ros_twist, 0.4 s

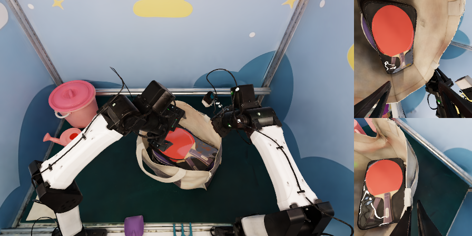R 337 -201 297, 55 37 -75, 67 -73 13, 12. L 268 -59 341, 34 -52 -78, 65 -47 60, 95. Camera -120 -51 879, 63 -2 -77, -2 -100 1

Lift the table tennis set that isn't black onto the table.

right_twist: {linear: {x: 0.000, y: -0.001, z: 0.000}, angular: {x: 0.00, y: 0.00, z: 0.00}}
right_gripper: {position: 0.007}
left_twist: {linear: {x: -0.005, y: -0.033, z: -0.099}, angular: {x: 0.23, y: 0.16, z: 0.03}}
left_gripper: {position: 0.096}
